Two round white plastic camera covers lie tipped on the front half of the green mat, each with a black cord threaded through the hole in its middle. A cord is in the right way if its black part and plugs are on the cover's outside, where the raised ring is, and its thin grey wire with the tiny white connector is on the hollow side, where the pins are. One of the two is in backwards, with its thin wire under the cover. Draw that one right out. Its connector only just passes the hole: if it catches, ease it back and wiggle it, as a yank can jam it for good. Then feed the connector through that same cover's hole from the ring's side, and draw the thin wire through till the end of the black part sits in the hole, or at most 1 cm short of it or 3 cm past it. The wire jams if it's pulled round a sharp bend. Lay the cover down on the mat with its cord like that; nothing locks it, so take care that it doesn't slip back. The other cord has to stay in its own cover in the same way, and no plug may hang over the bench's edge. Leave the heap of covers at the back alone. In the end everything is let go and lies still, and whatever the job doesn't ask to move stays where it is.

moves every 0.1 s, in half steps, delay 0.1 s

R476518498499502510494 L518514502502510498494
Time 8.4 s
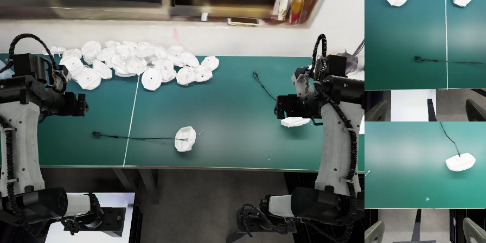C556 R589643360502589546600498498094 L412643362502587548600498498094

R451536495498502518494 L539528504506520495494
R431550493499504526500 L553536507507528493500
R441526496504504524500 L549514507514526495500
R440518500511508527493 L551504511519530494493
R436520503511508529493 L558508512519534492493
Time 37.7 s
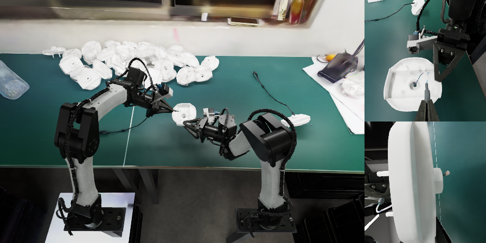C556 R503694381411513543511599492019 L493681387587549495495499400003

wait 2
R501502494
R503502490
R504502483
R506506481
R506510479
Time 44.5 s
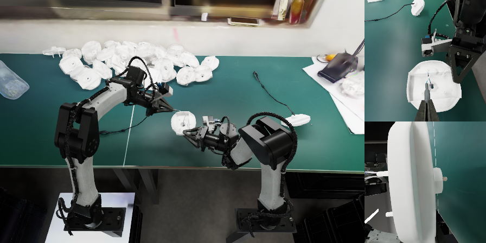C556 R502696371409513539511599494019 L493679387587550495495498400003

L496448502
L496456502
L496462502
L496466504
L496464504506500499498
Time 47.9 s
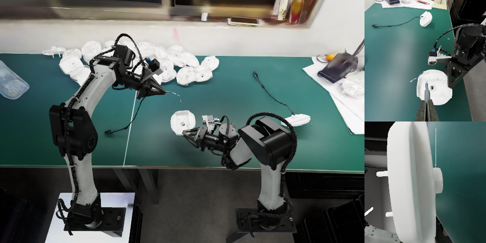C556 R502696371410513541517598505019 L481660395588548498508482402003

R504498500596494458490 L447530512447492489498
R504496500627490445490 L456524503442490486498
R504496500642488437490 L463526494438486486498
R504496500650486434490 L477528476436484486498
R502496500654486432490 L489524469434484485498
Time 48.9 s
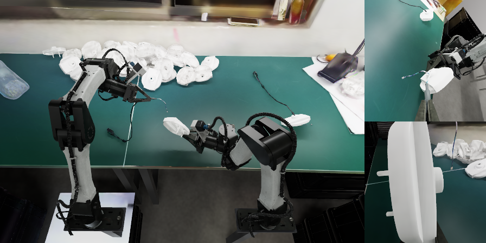C556 R501695370409512540534466587019 L470666388592538490522429433003

R502496500656486432490 L488486459442476484498
R502496500656486432490 L504490457456482486498
R502496500656486432490 L518494456472488487498
R508498515623490445490 L536494456487492489498
R511498527588494461490 L544490463495496488498
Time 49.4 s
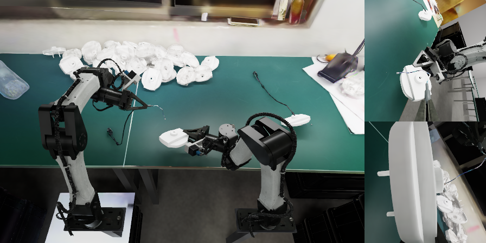C556 R501696370409512540502406534019 L469666378594534491526417451003

R512500537558496476490 L551490473497498490498
R510502539537498484490 L545492485497498490498
R507510531523498488490 L535498492495498490498
R504524520511498489490 L529500493495498490498
R503530514503498492490 L527500493497500490498
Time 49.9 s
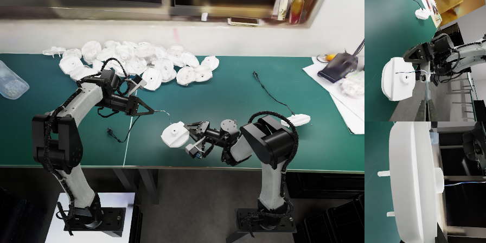C556 R503692375410509542492400504019 L476665373594534492526416452003

R504528516499498492490 L527500491497500490498
R506526516499498494490 L525498491497500490498
R504524518499500494490 L525498489497500492498
R506526516499500494490 L525496489497502492498
R503526512 L521496494499502492498
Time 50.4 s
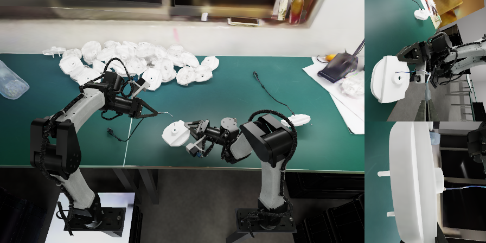C556 R503693378410509542489401499019 L480665371594533492525416452003

R503524510496500496490 L514500497499502494498
R503524508494500497490 L510502497497502494498
R503524506492500497490 L508502497497502494498
R503524506492500497490 L508502495497502494498
R503524506492500499490 L508502495497502494498
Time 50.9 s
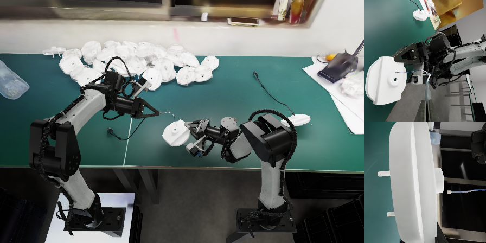C556 R503694378410510541489401499019 L481665371594532493525416452003

R503520506494500499490 L508502495499502494498
R502514502 L506498497499502494498
L504496498
L502494500
hold
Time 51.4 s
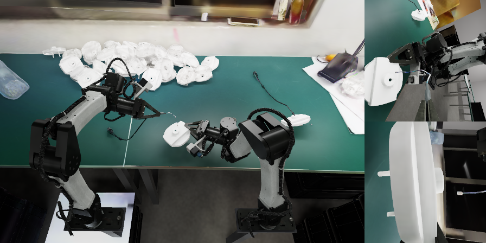C556 R504696379410512541488401501019 L482665371595530492523415453003

hold
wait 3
R509488507500502500490
R517476512500506500490
R519472512500506500490
R515464509
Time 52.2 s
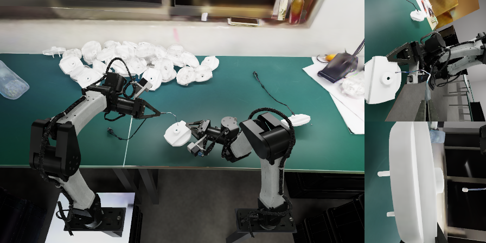C556 R506697380411514543487401504019 L482665371595530492522415453003

R506462503
R502468500
R500474498
R500474498
R500472500506500503490
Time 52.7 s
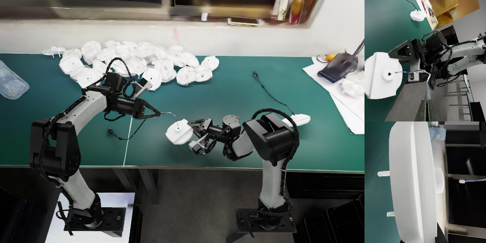C556 R507696381411514543487401505019 L482665371595530492522415453003

R500472500506500503490
R500474500504500504490
R500482500
R500494498
hold
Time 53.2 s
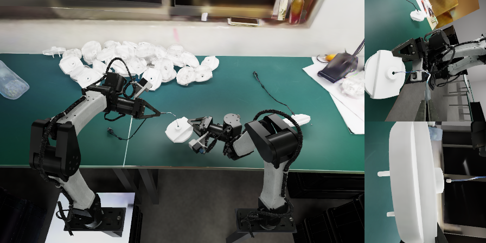C556 R507692381411511544488401502019 L482665371595530492522415453003

R500504498
R500504498
hold
hold
hold
R500504500
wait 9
L500506500
L500510502498500502498
L500516504494500503498
L500522504492500503498
L501530508492500503498
L501536510490500503498
L503544512488500503498
L503552514484500504498
L505570514484500504498
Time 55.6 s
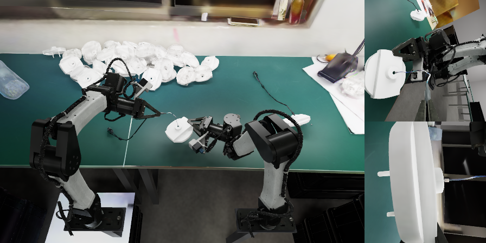C556 R507692381411511544489401502019 L482666371595530491523414454003

L509582513486500503498
L511588513490500503498
L514588517494500503498
R502506500497500494490 L510572523507510509498
R502508500493500491490 L509560527518518518498
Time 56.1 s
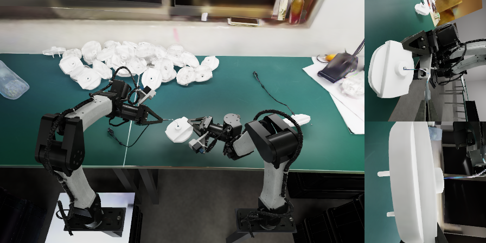C556 R507692381411512543488401503019 L484677370595530488523412458003

R502508500491498487490 L507544527529526525498
R502500500494498484490 L502534522533532529498
R500486504499496486490 L499532510531534531498
R499480508501496486490 L496538504528536533498
R499480508499496486490 L496542498526536536498
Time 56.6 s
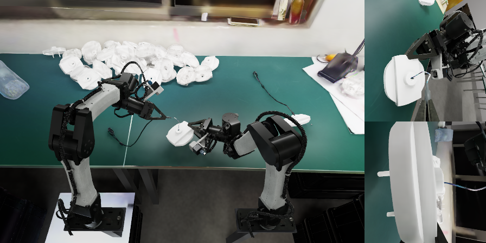C556 R507697380412524541479403513019 L486678376586548480525429434003

R501484506499496486490 L496542500526536538498
R501486506497496486490 L496542500524536538498
R501486506497494486490 L496542502524536538498
R501484506496494484490 L496542502524536538498
R501482506498494484490 L494544501524534538498
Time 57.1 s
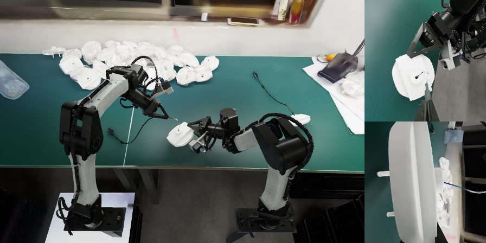C556 R507699380413534537471406519019 L488678376572565477520448417003

R500480504499494486490 L494542501524534540498
R502482504499496486490 L494542503524534540498
R502484504496496484490 L494544505526534540498
R502482504496496484490 L492546505524534540498
R500480504499494486490 L492546505522532538498
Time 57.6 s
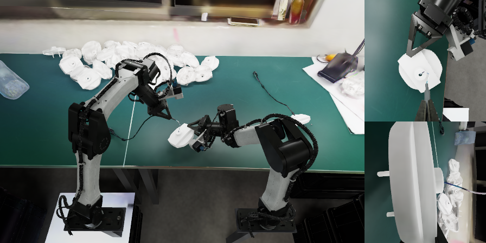C556 R508701380417545532462411525019 L491679375552583479508471405003

R500480502499494488490 L495542507522530538498
R500480502501494490490 L492542505517524532498
R498476502503496494490 L489540507511516525498
R498472502506496495490 L485538512504508520498
R498470504508496499490 L483534514499504514498
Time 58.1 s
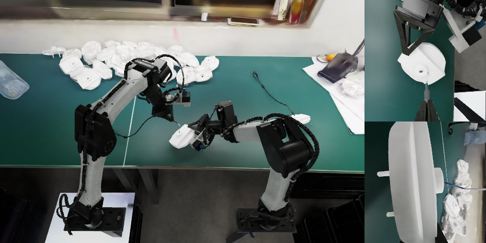C556 R508703380419551529457415529019 L492680374541590483500482402003

R497466506510496501490 L487532513497502512498
R495462509510496501490 L489530511497502510498
R495466507510496501490 L489530513497502510498
R496476504506498501490 L491530509497502508498
R500494500 L493520507497500506498
